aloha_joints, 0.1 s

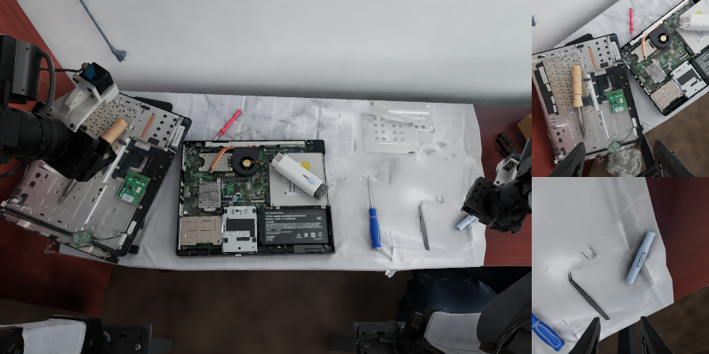R joints -31 87 64 -60 -1 3, 245 -451 98, 11 -4 -99, -55 -83 -3, 38. L joints -6 84 104 -88 10 28, 290 251 298, 36 -20 -91, -58 -81 -5, 64. Camera 4 5 852, 39 -4 -92, -1 -100 4
[-0.106, 1.467, 1.820, -1.529, 0.166, 0.488, 0.68, -0.534, 1.514, 1.114, -1.056, -0.026, 0.047, 0.40]

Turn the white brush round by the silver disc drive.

[-0.201, 1.523, 1.805, -1.484, 0.215, 0.633, 0.67, -0.583, 1.616, 1.182, -1.045, 0.007, 0.230, 0.40]
